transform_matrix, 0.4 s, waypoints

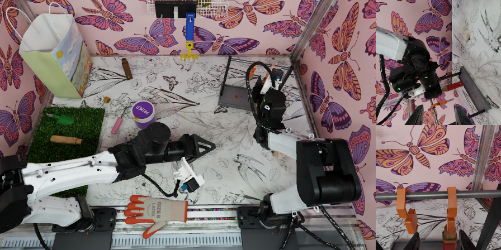R 437 -318 201, 97 -20 -10, -21 -98 -3, 41. L 167 -96 225, 20 -93 -30, 9 32 -94, 35. Camera -93 -21 849, 47 -2 -88, -2 -100 2
right matrix: 0.096 -0.209 0.973 0.437 -0.054 -0.977 -0.204 -0.318 0.994 -0.033 -0.105 0.201; gripper: 0.041
left matrix: -0.975 0.091 0.201 0.167 -0.163 0.318 -0.934 -0.096 -0.149 -0.944 -0.295 0.225; gripper: 0.035

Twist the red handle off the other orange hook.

right matrix: 0.119 -0.208 0.971 0.435 -0.031 -0.978 -0.206 -0.330 0.992 -0.006 -0.123 0.184; gripper: 0.040
left matrix: -0.975 0.084 0.207 0.168 -0.171 0.312 -0.934 -0.096 -0.143 -0.946 -0.290 0.225
